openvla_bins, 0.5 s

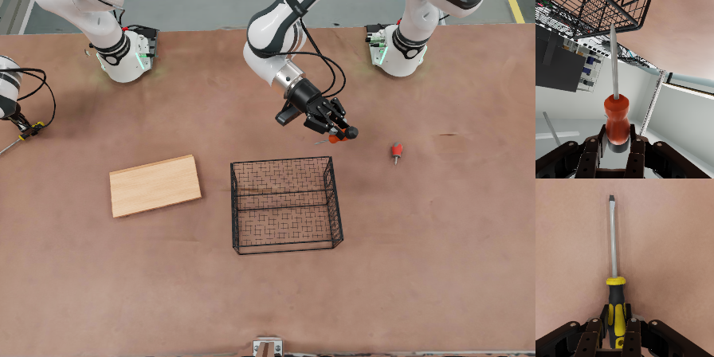R -852 -175 1177, -3 40 92, -66 -69 28, 24. L 198 -121 846, 70 69 -18, 66 -53 53, 31. Camera 1040, -2 -36 -93

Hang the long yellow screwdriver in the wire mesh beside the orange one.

128 128 128 128 128 128 0 84 146 113 118 170 149 2
